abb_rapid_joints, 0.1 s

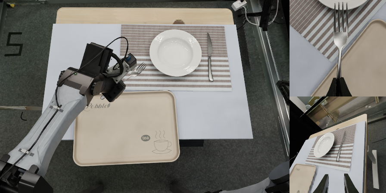R joints -53 119 99 -63 -67 -43, 374 -471 189, 77 51 -38, 24 -79 -57, 26. L joints -20 105 86 -48 11 27, 397 49 132, 30 -32 -90, -76 -66 -2, 8. Camera 138 -23 832, 29 -2 -96, -1 -100 2
T_ROB_R: MoveAbsJ [-53.1,118.5,99.4,-62.9,-67.4,-43.1], vmax, fine, tool0;
T_ROB_R: g_MoveTo 26.1;
T_ROB_L: MoveAbsJ [-20.3,105.1,86.2,-47.5,11.4,26.7], vmax, fine, tool0;
T_ROB_L: g_MoveTo 7.9;

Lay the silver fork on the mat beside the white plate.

T_ROB_R: MoveAbsJ [-53.1,117.9,99.0,-62.0,-67.4,-43.0], vmax, fine, tool0;
T_ROB_L: MoveAbsJ [-23.4,116.6,101.8,-49.2,1.2,3.0], vmax, fine, tool0;
T_ROB_L: g_MoveTo 0.0;
